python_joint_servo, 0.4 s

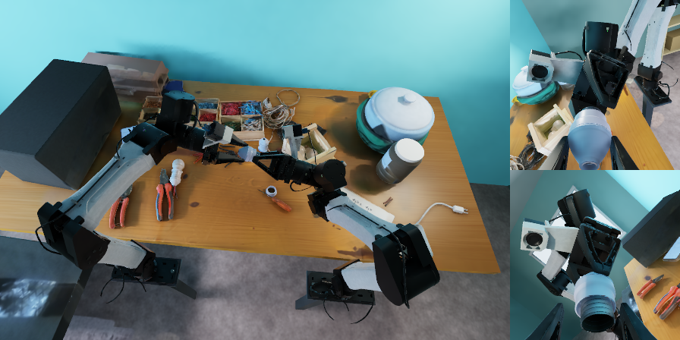R joints 30 79 39 63 -53 70, 242 -16 348, 8 97 24, 64 14 -76, 53. L joints -26 81 81 -35 62 49, 250 22 360, -4 -96 -27, -95 12 -29, 38. Camera -133 -33 935, 50 3 -86, 8 -100 2
right.servo_j([0.521, 1.375, 0.677, 1.107, -0.932, 1.227])
right.gripper.move(0.053)
left.servo_j([-0.453, 1.421, 1.414, -0.611, 1.085, 0.856])
left.gripper.move(0.038)

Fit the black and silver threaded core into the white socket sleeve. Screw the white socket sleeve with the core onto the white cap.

right.servo_j([0.415, 1.263, 0.529, 1.027, -0.938, 1.170])
right.gripper.move(0.054)
left.servo_j([-0.397, 1.396, 1.442, -0.940, 1.013, 1.059])
left.gripper.move(0.033)
